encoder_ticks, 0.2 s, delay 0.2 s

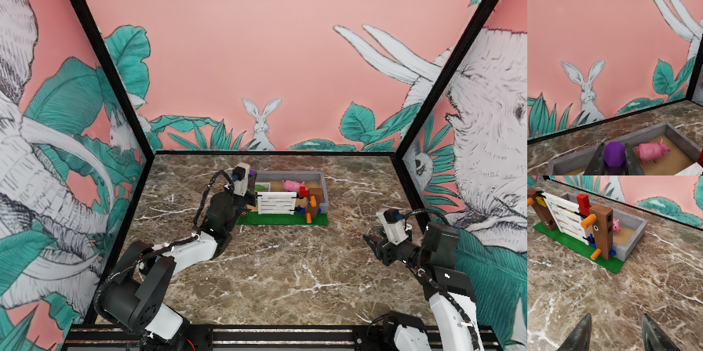R joints -13 40 35 -35 -38 -28, 246 -259 192, 74 45 -51, 52 -85 0, 47. L joints -33 89 41 52 -6 0, 415 97 256, 92 -38 6, -39 -92 1, 18. Camera -106 61 884, 64 0 -77, 1 -100 1
1897,2501,2445,1655,1620,1734,47,1677,3060,2509,2642,1979,2052,18

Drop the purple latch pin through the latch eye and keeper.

1897,2501,2445,1655,1620,1734,47,1678,3092,2475,2681,1980,2034,0
